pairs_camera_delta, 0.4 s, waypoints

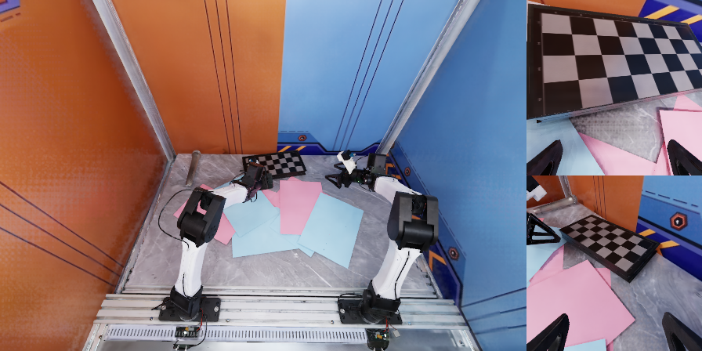R 307 -17 966, -72 -18 67, 63 -58 52, 83. L -12 23 1044, 23 -15 96, 96 -15 -25, 93. Camera 873, 0 -65 -76

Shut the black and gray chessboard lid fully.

R: position x=+0 y=+0 z=+0 rotation rx=-0.1 ry=-0.3 rz=-0.1 grip=+1 | L: position x=+8 y=+28 z=+22 rotation rx=+4.9 ry=-15.1 rz=+8.7 grip=+1
